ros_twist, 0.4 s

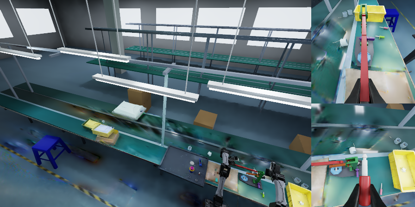R 319 -264 358, 67 -28 -69, -23 -96 17, 17. L 437 13 203, -6 -87 -49, -100 9 -2, 12. Camera -861 589 1754, 80 25 -54, 30 -95 0

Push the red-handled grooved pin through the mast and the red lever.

right_twist: {linear: {x: 0.000, y: 0.000, z: 0.000}, angular: {x: 0.00, y: 0.00, z: 0.00}}
right_gripper: {position: 0.000}
left_twist: {linear: {x: 0.002, y: -0.012, z: 0.001}, angular: {x: 0.00, y: 0.01, z: -0.01}}
left_gripper: {position: 0.000}
